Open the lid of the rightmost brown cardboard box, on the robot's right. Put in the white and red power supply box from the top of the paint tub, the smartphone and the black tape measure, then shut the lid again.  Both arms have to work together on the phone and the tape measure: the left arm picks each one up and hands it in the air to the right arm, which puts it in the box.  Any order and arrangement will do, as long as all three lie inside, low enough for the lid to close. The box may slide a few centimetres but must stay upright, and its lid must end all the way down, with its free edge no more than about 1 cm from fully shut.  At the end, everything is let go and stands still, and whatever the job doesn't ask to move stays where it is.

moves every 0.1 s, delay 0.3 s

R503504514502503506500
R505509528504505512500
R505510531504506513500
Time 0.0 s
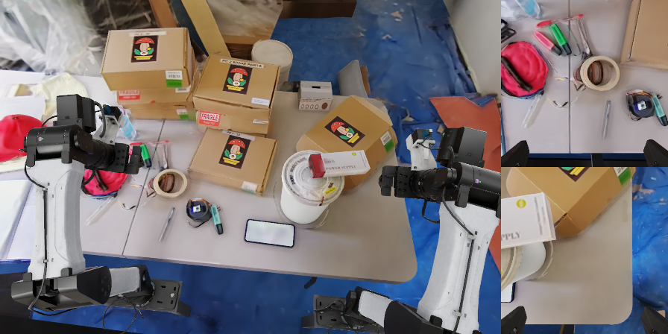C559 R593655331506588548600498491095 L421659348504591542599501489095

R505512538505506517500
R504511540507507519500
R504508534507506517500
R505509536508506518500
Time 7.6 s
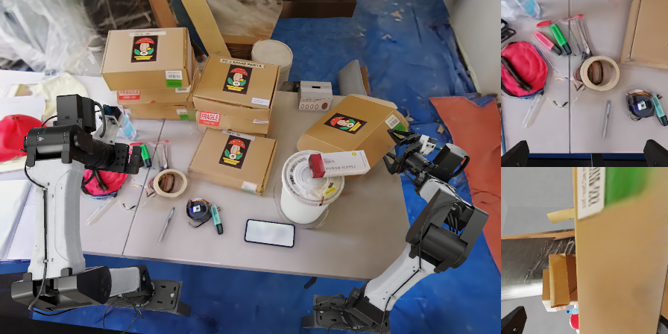C559 R613689388454522586511598481095 L421659348504591542599501489095

R479423529507510502500
R476431533506511503500
R474436536506512503500
R477447534506512503500
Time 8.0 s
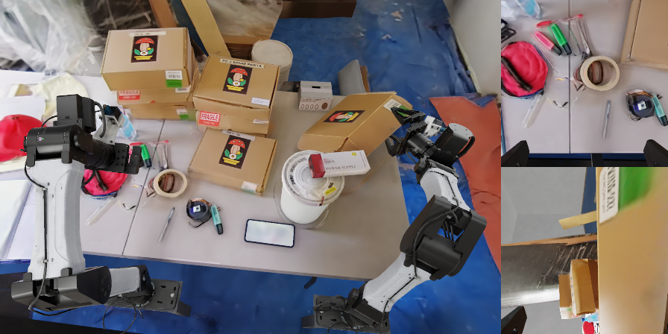C559 R607669394458518589508598484095 L421659348504591542599501489095

R481459533505512503500
R486470533504512503500
R487479535504512503500
R486482535504511503500
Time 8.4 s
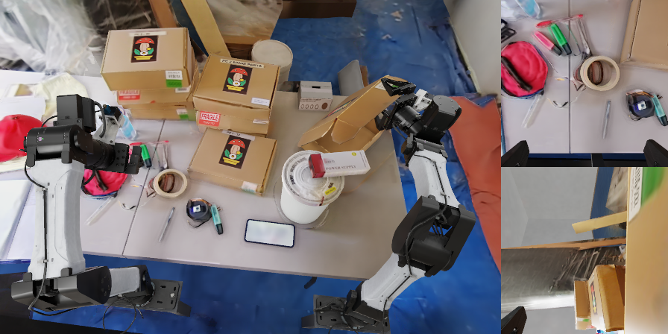C559 R594652405461512591506599489095 L421659348504591542599501489095

R487483532504510502500
R489483528504509502500
R493483523504509502500
R495485519504508501500
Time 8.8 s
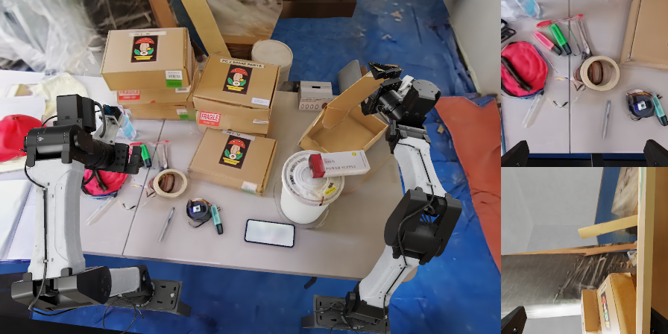C559 R585648416465509593503600491095 L421659348504591542599501489095

R499486515504507501500
R501487512504507501500
R502487511503506501500
R501487510504506501500
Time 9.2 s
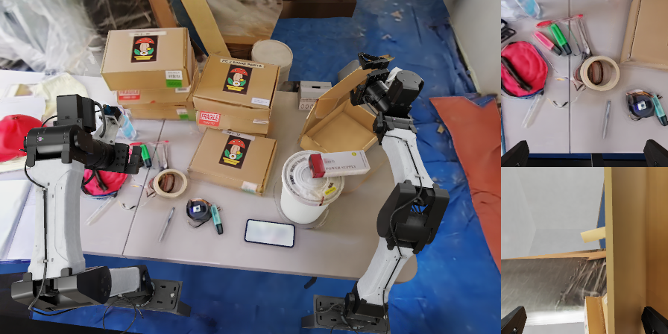C559 R580647423468508595502600492095 L421659348504591542599501489095

R500486509504505501500
R501486507504505501500
R501485508504504501500
R500485508504504501500
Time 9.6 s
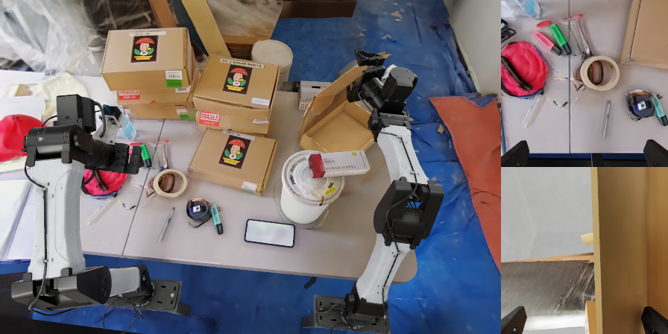C559 R578647426471508595501600492095 L421659348504591542599501489095

R501485507504504501500
R502486504504504501500
R504486502504504501500
R504486502504504501500
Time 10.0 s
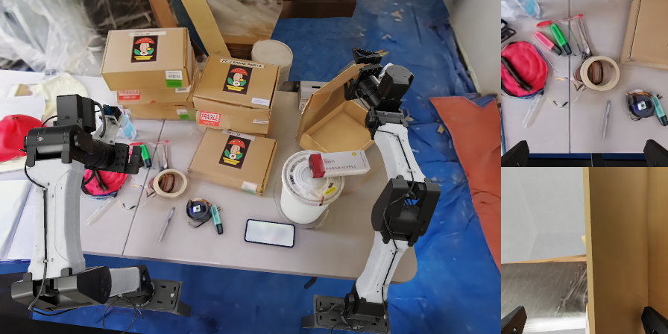C559 R577647428471507595501600493095 L421659348504591542599501489095

R504486502504504500500
R504486502504504500500
R504486501504503500500
R503488500504502500500
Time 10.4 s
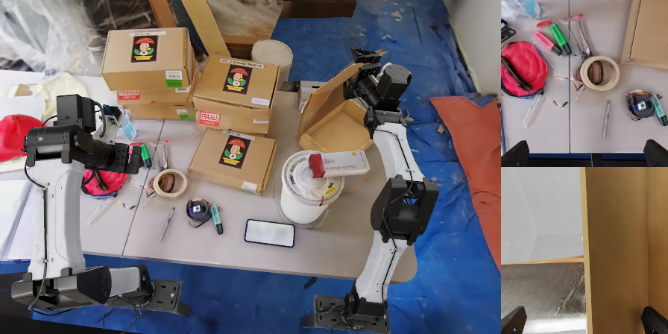C559 R576647429472507596501600493095 L421659348504591542599501489095

R502491500503501500500
R501492499
R500493499
R500494499
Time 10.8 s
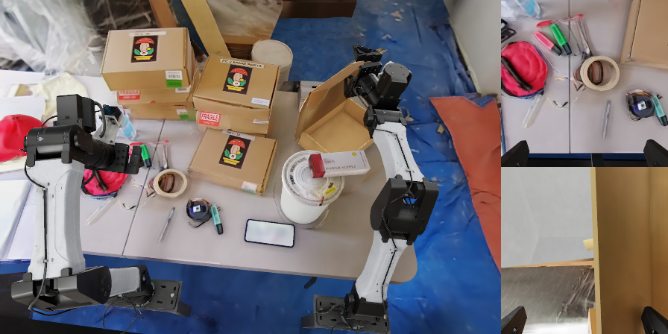C559 R577645429475506597500600494095 L421659348504591542599501489095

R500495499
R500496499
R500497499
hold
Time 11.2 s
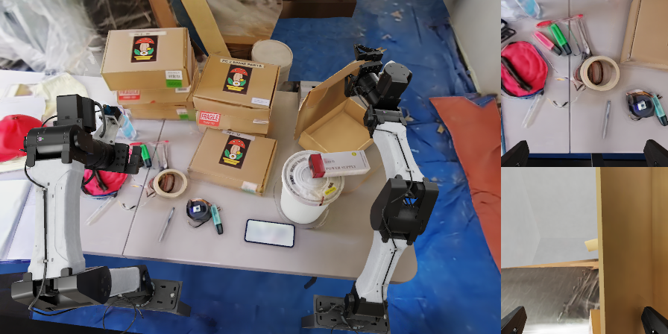C559 R577644429475505597500600495095 L421659348504591542599501489095

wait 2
R504498485
R508498471500500498500
R511497457
R510492463
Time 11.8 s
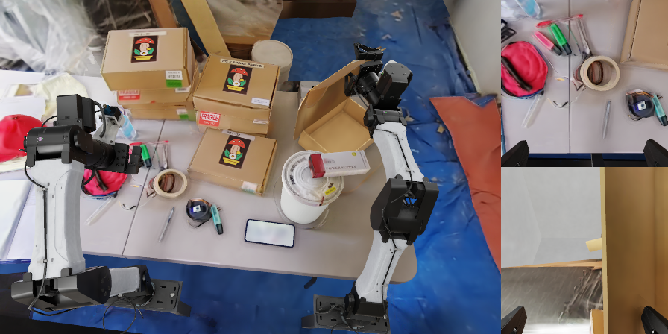C559 R577644429475504597500600496095 L421659348504591542599501489095

R509493468501498490500
R506503472499496482500
R503518476495495476500
R503523480494495473500
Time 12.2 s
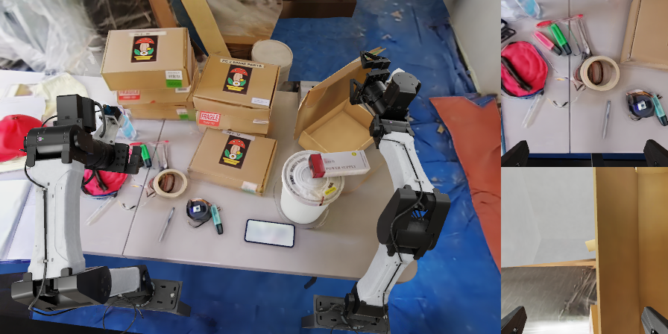C559 R580642419476504597501600497095 L421659348504591542599501489095

R502525483493494472500
R501527483492493471500
R501527481492492471500
R501523480493492471500
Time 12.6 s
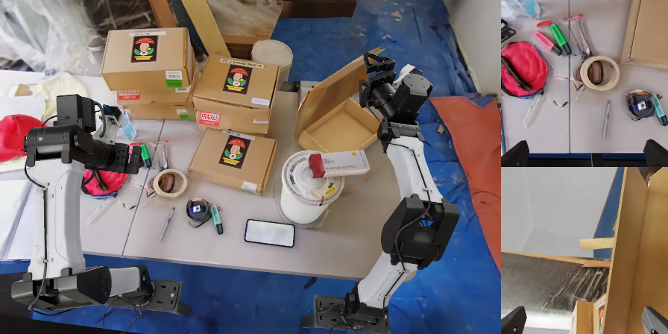C559 R582640414475506597522598500095 L421659348504591542599501489095

R501519478494491471500
R500516478495490472500
R500515477495489472500
R499513476496488472500
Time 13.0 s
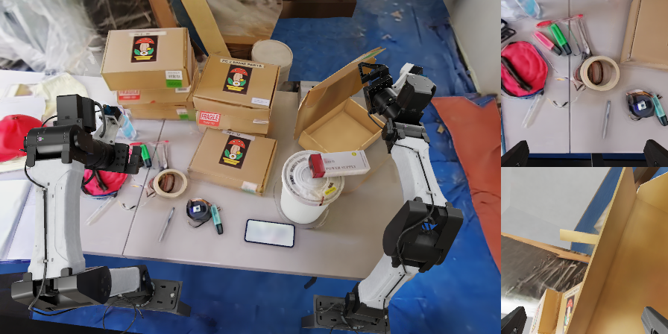C559 R583645411473517595548588498095 L421659348504591542599501489095

R498512475496487472500
R498511474497487473500
R498510473497486474500
R498511472497485474500
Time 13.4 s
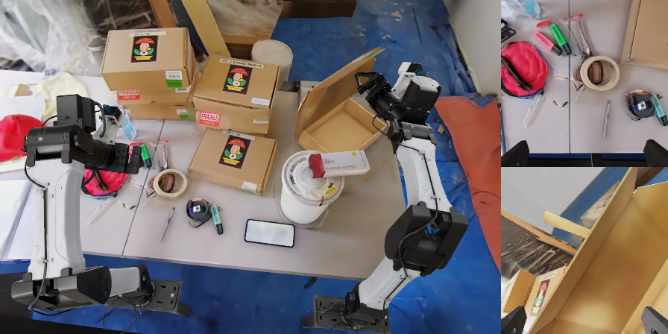C559 R584648407470526592569572502095 L421659348504591542599501489095

R497511471497484474500
R496511470498484475500
R495511469498483476500
R495510468498482476500
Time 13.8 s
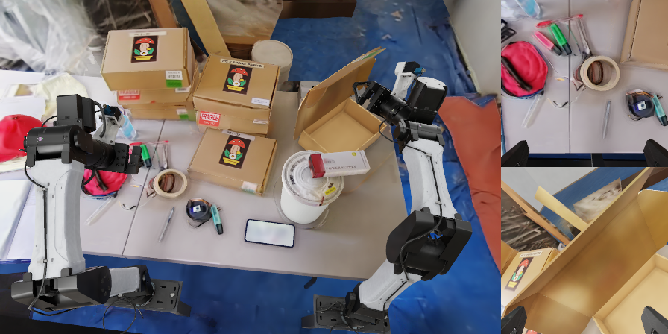C559 R584650402468534589585551511095 L421659348504591542599501489095

R494510468498481477500
R493510467498481477500
R492510465499480478500
R492509464499480479500
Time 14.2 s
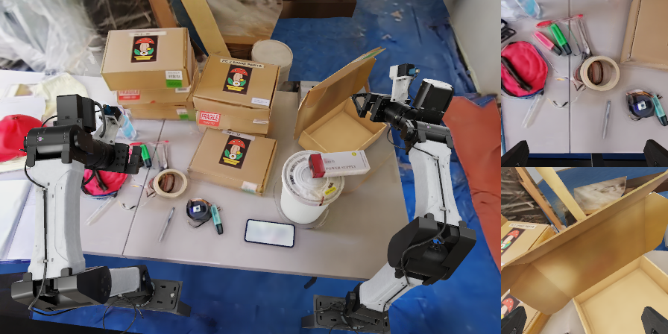C559 R584651396465541584593528524095 L421659348504591542599501489095

R492508463499479480500
R491507463499479481500
R489508462500478482500
R488508460500477482500
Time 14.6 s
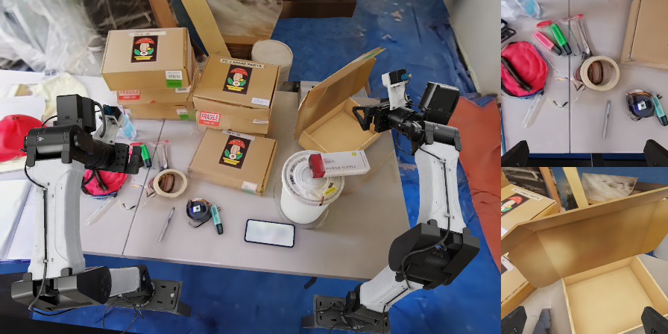C559 R584652389462547580591506540095 L421659348504591542599501489095

R488507460500477483500
R487506459501477484500
R486505459501476485500
R485505457501476486500
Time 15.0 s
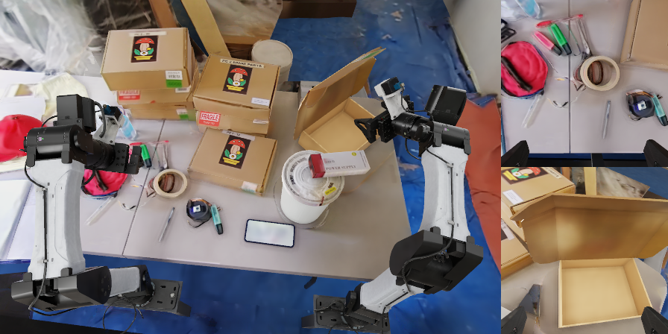C559 R583652382459552575582485556095 L421659348504591542599501489095

R485504457502475486500
R484505456502475487500
R483503456503475488500
R483502456503475489500
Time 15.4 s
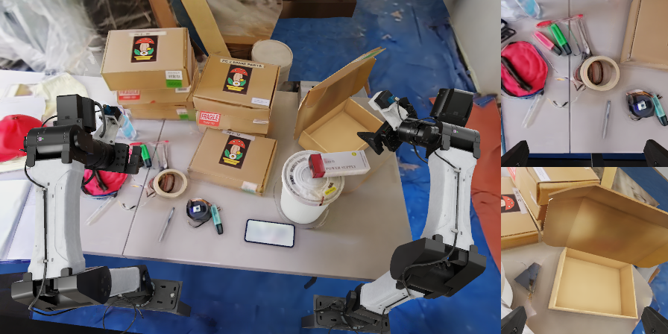C559 R582651374455557569564466569095 L421659348504591542599501489095

R482501455503474490500
R481500455503474491500
R478506456500475494500
R476512458497476496500
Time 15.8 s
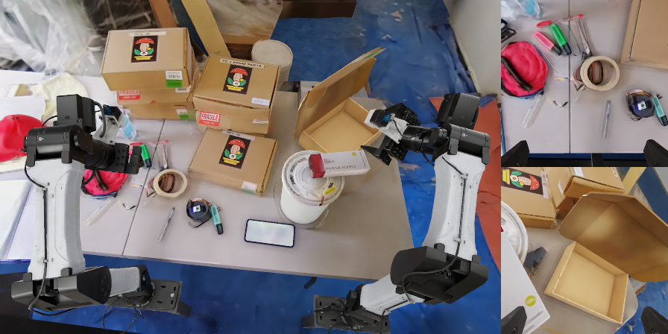C559 R580650366451560564540451577095 L421659348504591542599501489095

R479512466494482499500
R481516474490488502500
R482518480487492504500
R483522483485495506500
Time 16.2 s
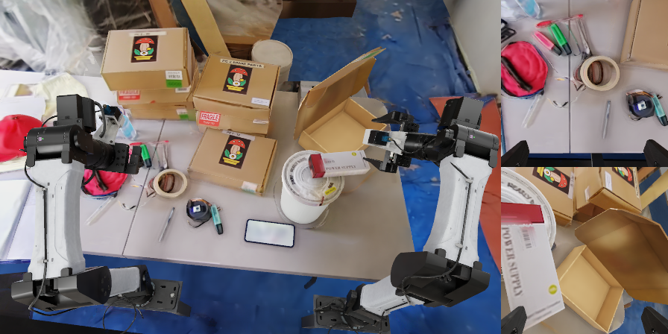C559 R578650358447563556516442580095 L421659348504591542599501489095

R486521485485496506500
R489522487485498505500
R490523487484499505500
R489523487484499505500
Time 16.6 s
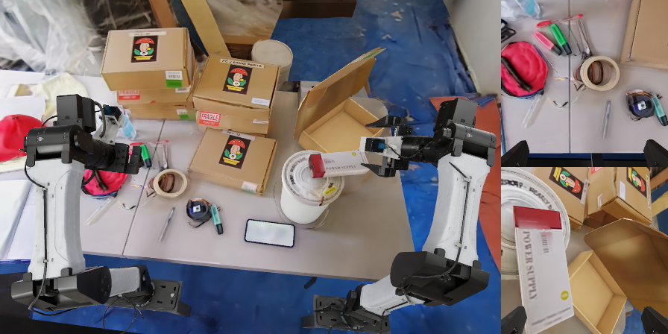C559 R575652356444565551509443582095 L421659348504591542599501489095

R490523487483499505500
R491524487483500505500
R491524487482500506500
R492520486484500506500
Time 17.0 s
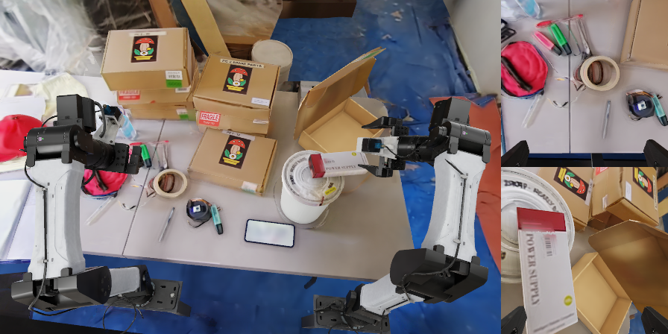C559 R574654356444567549507445583095 L421659348504591542599501489095

R492517485485501506500
R493515485486501505500
R493514485487501505500
R493513485487500505500
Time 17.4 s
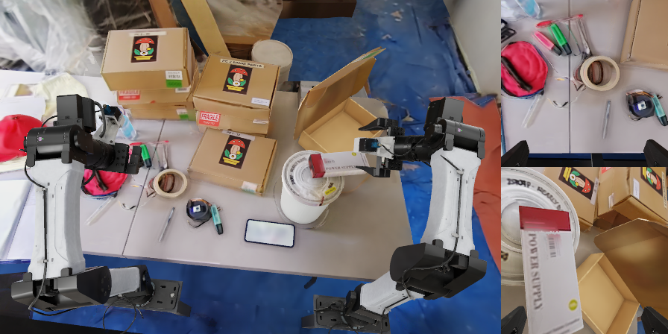C559 R573656356443569545507449586095 L421659348504591542599501489095

R493513485487500505500
R493512486488500505500
R494510489491500504500
R496507491494500503500
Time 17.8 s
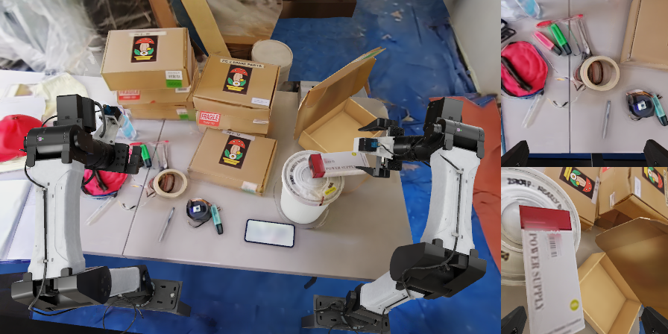C559 R573657356443569544507451587095 L421659348504591542599501489095

R497504494496500502500
R498501497
hold
hold
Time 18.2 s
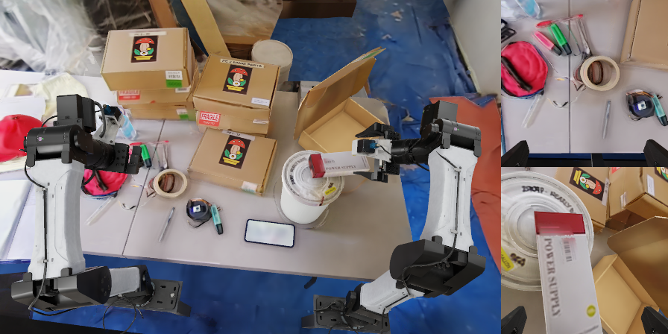C559 R572660353441571539509458590095 L421659348504591542599501489095

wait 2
R490509501495500501500
R482517502490500501500
R482518502490500501500
R487520504489501499500
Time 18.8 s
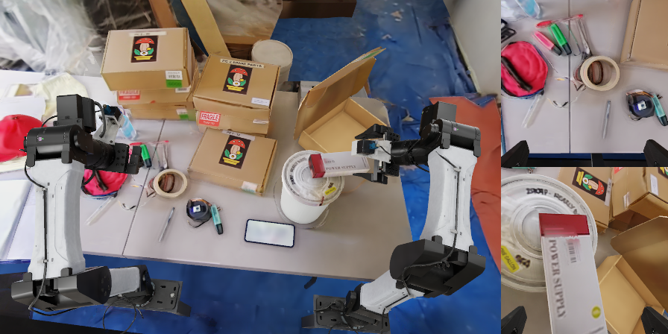C559 R571660353441571537509460591095 L421659348504591542599501489095

R492519505490502498500
R493518505490502497500
R496514504493502497500
R499511503494502497500
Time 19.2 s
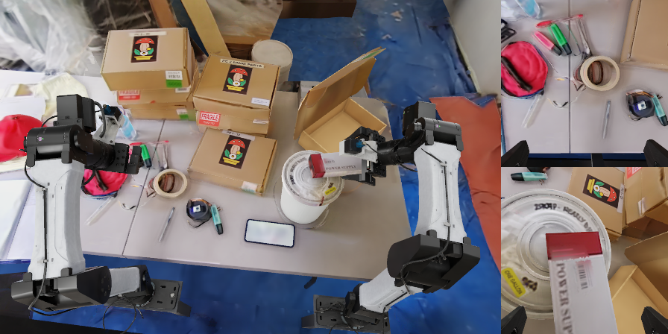C559 R564665352438573528508470595095 L421659348504591542599501489095

R500510503495502497500
R499510504495502497500
R499510504495501497500
R499509503496501497500
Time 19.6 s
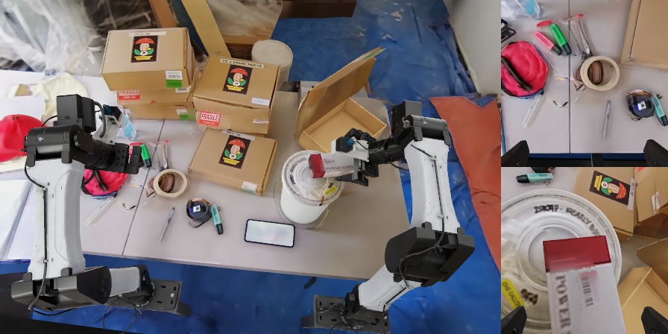C559 R561669353438575522508478597095 L421659348504591542599501489095

R499509503496501497500
R500507503497501497500
R502505503498501497500
R503503503
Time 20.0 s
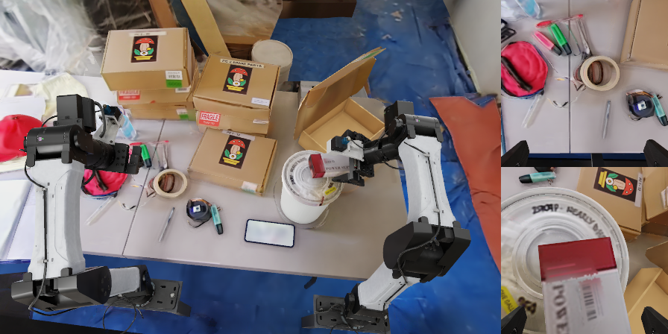C559 R560672353439577518509483598095 L421659348504591542599501489095

R504502502
R504501502
R504500502
R503500502
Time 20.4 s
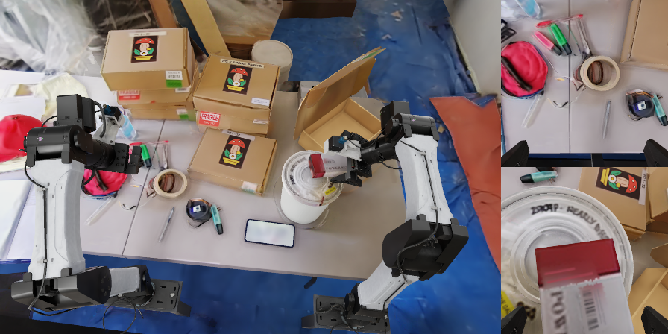C559 R559673353439578517509486599095 L421659348504591542599501489095

R502500502
R501499502
hold
hold
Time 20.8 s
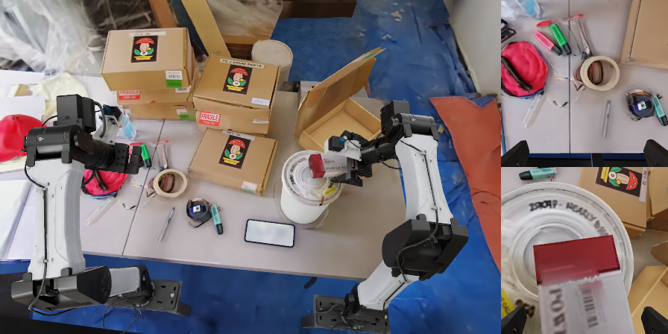C559 R559673354441579517509486599095 L421659348504591542599501489095

hold
hold
hold
R500500500500500501460 L507507502498499499500
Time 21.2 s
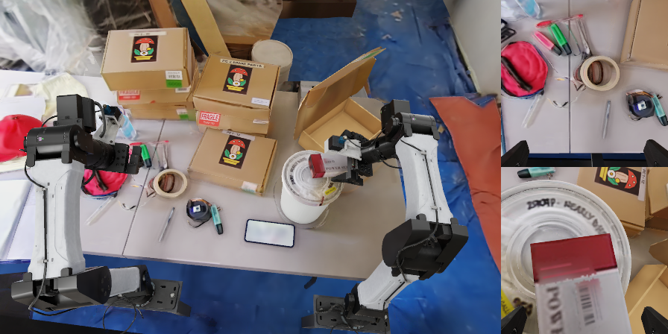C559 R560673354441579517509485598095 L421659348504591542599501489095

R500500500500500501460 L513515505497498498500
R500499500500500501472 L518522506495497497500
R500499499500500501488 L518525508495495497500
R500499500500500501489 L518524510496493497500
R500499500500500501489 L518524511496493498500
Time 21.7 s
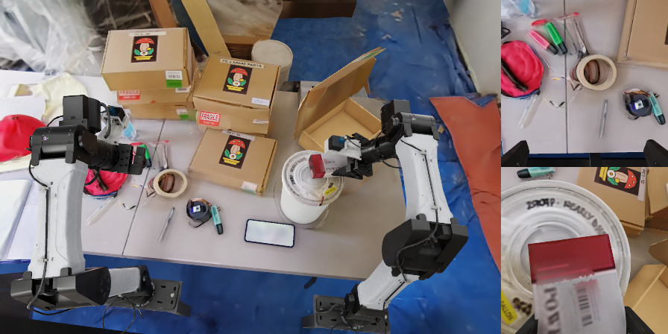C559 R560673354441579517509485598061 L424661348505592540599500488095

R499499500 L517524510496493498500
R499498499 L517524509497493498500
R500484502505501501490 L516523507497492499500
R502469505511502502490 L516521505497493499500
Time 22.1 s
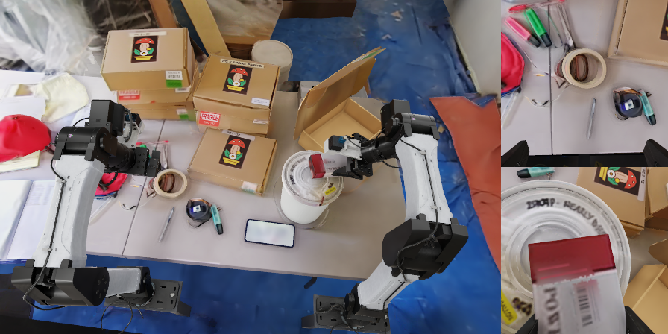C559 R560673354441579517509485598061 L431669349507594534599496490095

R502463506514503503490 L512517505498493499500
R509467517511509503490 L511518504498493500500
R515472527508515503490 L512520502498493500500
R514477528507514503490 L511518502498495500500
